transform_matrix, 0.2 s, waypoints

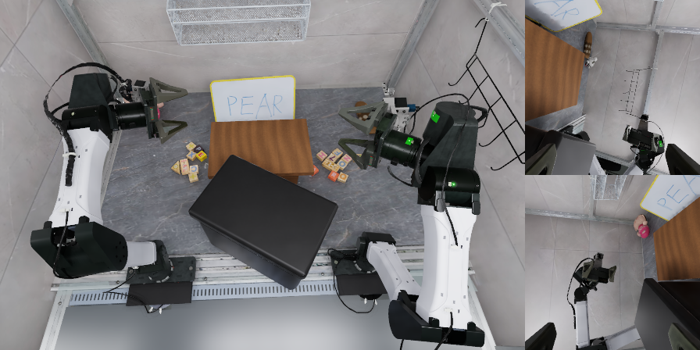R 185 -179 416, 60 78 -18, -2 -21 -98, 93. L 301 184 368, 37 -89 -26, 16 -22 96, 93. Camera -184 4 874, 50 -1 -87, -4 -100 -1
right matrix: 0.801 -0.025 0.598 0.185 -0.589 -0.209 0.781 -0.179 0.105 -0.978 -0.182 0.416; gripper: 0.093
left matrix: 0.916 0.161 0.368 0.301 0.397 -0.218 -0.892 0.184 -0.063 0.963 -0.264 0.368; gripper: 0.093

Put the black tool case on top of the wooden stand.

right matrix: 0.802 0.020 0.597 0.110 -0.562 -0.311 0.766 -0.171 0.201 -0.950 -0.238 0.396
left matrix: 0.914 0.148 0.377 0.272 0.402 -0.227 -0.887 0.174 -0.046 0.963 -0.267 0.341
